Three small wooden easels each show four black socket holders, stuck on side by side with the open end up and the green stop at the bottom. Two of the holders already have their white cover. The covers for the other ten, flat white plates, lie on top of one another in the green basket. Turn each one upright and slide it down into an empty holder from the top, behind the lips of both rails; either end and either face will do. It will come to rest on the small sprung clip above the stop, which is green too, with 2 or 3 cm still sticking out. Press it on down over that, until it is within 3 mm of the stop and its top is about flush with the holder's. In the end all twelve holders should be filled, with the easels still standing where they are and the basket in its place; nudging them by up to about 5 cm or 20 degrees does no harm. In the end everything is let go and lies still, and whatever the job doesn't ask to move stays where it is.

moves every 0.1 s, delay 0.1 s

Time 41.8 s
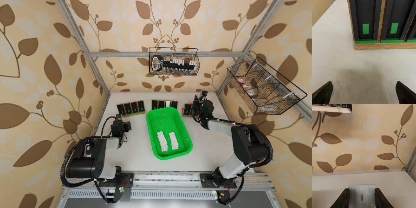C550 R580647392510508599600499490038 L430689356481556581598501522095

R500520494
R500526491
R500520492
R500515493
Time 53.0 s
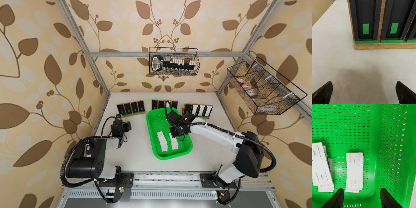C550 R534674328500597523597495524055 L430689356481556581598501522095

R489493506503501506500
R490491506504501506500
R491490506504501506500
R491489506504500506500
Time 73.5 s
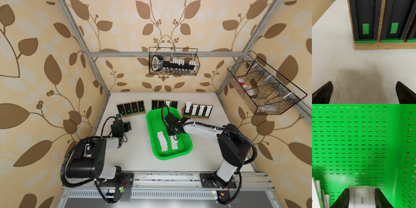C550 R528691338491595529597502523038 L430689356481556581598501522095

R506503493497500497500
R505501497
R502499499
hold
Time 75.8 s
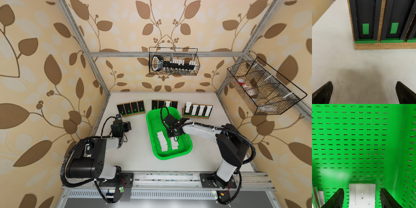C550 R529693336494596526597500523055 L430689356481556581598501522095

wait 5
R500501501
R500503500
R500503500
R500503500
R501504499
R501504498
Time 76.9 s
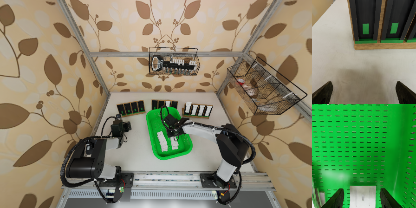C550 R529693336494596527597500523055 L430689356481556581598501522095

R501504498
R502504498
R502504498
R502504498
R502504498
R502504498
R502504498
R502504498
R502503498
R501503498
R501502499
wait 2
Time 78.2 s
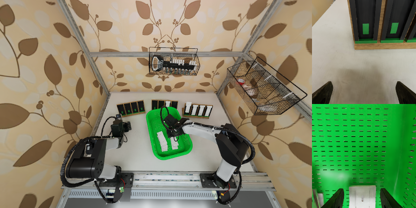C550 R529694336494596527597500523055 L430689356481556581598501522095

hold
hold
R500500500500500500479
R500500500500500500479
R500500500500500500489
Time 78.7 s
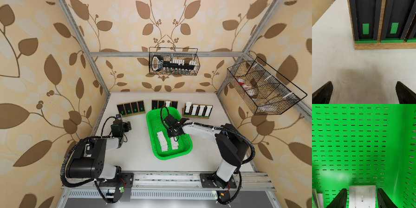C550 R529694336494596526597500523042 L430689356481556581598501522095

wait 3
R500487500
R500474500
R502458508505502501500
R502443517510504502500
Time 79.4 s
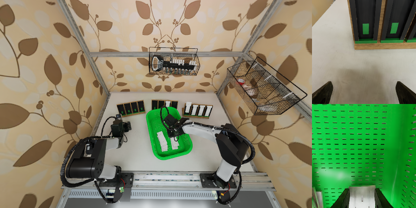C550 R530693336495597525597499523038 L430689356481556581598501522095

R504439527517506503500
R507440533522508504500
R509446536524509503500
R510449541526510504500
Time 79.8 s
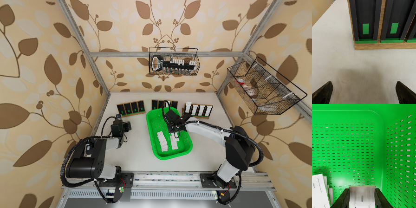C550 R530680342496592538598496519038 L430689356481556581598501522095

R509448545528511505500
R508445547530511506500
R508442547531511506500
R508441546531511506500
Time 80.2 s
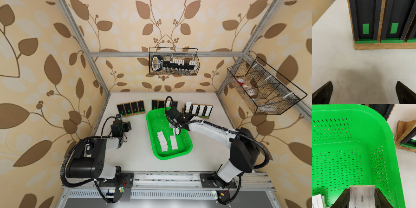C550 R533671352499582557599494510038 L430689356481556581598501522095

R509441545531511505500
R509440545531510505500
R508443540529509505500
R508447535526508505500
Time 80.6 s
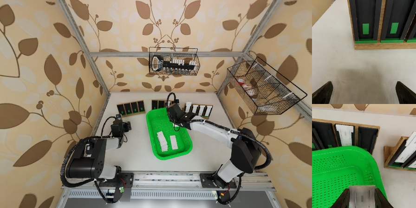C550 R535662363504567574600494500038 L430689356481556581598501522095

R506457524519506504500
R504466515514504504500
R503473510510502503500
R503476508508502503500
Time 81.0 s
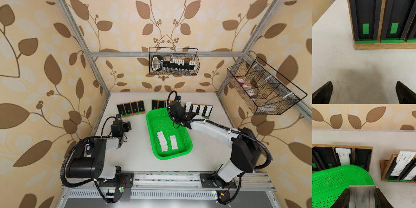C550 R536656369507557582600496495038 L430689356481556581598501522095

R503478506507501503500
R503479506507501503500
R502480505506501503500
R501483503505501503500
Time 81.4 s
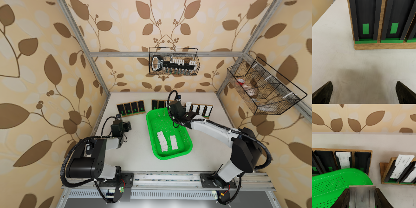C550 R536654370507554584600497494038 L430689356481556581598501522095

R501487501503501502500
R500493501
R499497500
hold
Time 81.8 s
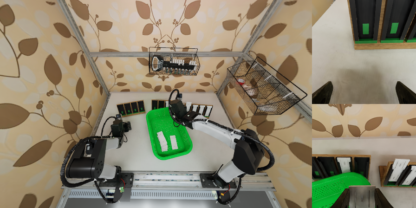C550 R537650371507551586600498493038 L430689356481556581598501522095

hold
hold
hold
hold
R500502500
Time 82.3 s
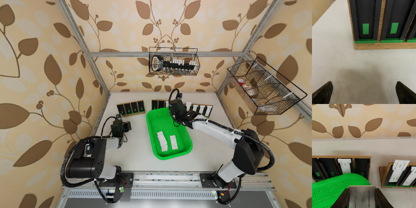C550 R536649371507551586600499493038 L430689356481556581598501522095

R500503499
R500503499
R501496510504500500500
R502490521509500499500
R503482534515500500500
R503478543519500499500
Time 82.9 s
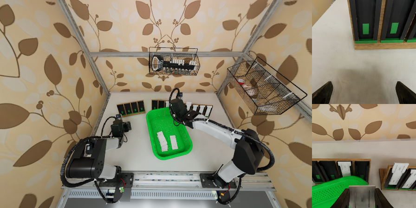C550 R537647373507548588600499493038 L430689356481556581598501522095

R500483539517500499500
R498482540518499499500
R497477542520499499500
R498478537519499500500
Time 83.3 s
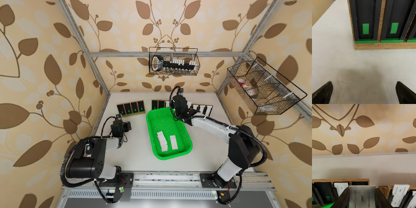C550 R539643384508534594600499492038 L430689356481556581598501522095

R498479536519499500500
R497481533518498500500
R496482532517498500500
R496487523513497501500
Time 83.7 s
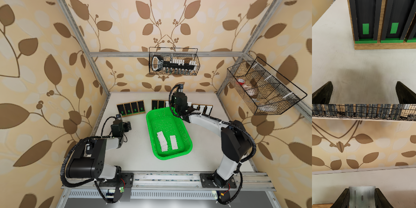C550 R540637394510518598599500490038 L430689356481556581598501522095

R495497516509496501500
R493505511507496501500
R492511510506496500500
R493516509504496500500
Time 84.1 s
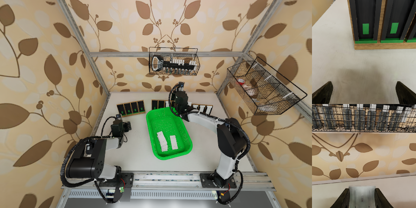C550 R540635399510510599599501489038 L430689356481556581598501522095

R494518507502496500500
R496518505501497500500
R496521504501497499500
R496525503500497499500
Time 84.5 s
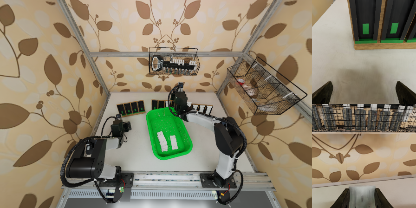C550 R540635400511507599599502489038 L430689356481556581598501522095

R496526503499497498500
R496523503499497498500
R496518502499497499500
R496517502499496499500
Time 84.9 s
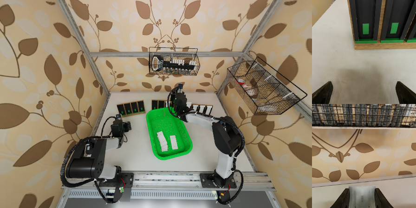C550 R540638400511507599599502489038 L430689356481556581598501522095

R496517502499496499500
R497517502499496499500
R497516502499497499500
R497511501
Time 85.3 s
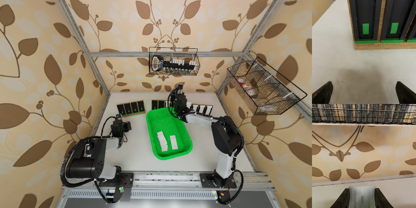C550 R540640401509507599600502491037 L430689356481556581598501522095

R497503500
R499497500
R500497500
R500498499
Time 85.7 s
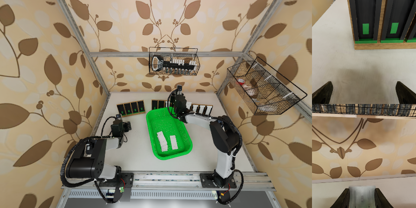C550 R539643401507507599600501492037 L430689356481556581598501522095

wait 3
R500502500
R500506500
R500510501
R500513502
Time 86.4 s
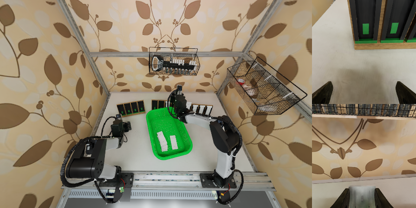C550 R539643401507507599600502493037 L430689356481556581598501522095

R500516503
R500517503
R500518499
R501519496
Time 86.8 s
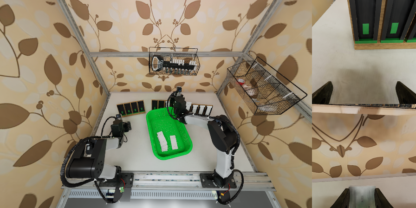C550 R539646401507507599600502493038 L430689356481556581598501522095

R500524492
R499525492
R500523493
R501522494
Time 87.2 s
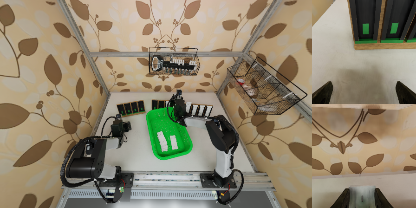C550 R539651399506506600600502494038 L430689356481556581598501522095

R501519495
R501521495498502498500
R501520495498502498500
R501519495498503498500
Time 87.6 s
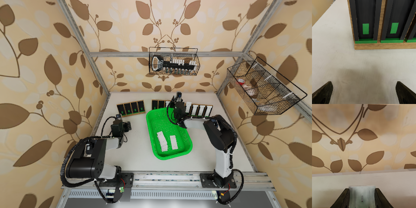C550 R539654398505505600600503495038 L430689356481556581598501522095

R501519495498503498500
R501518495498503498500
R501516496498502499500
R501513497498502499500
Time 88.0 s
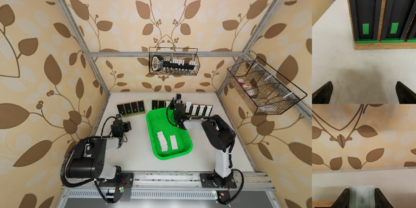C550 R539658397506506600600502494038 L430689356481556581598501522095

R501510498498502499500
R501510498498502499500
R501510498498502499500
R501510498498502499500
R501510498498502499500
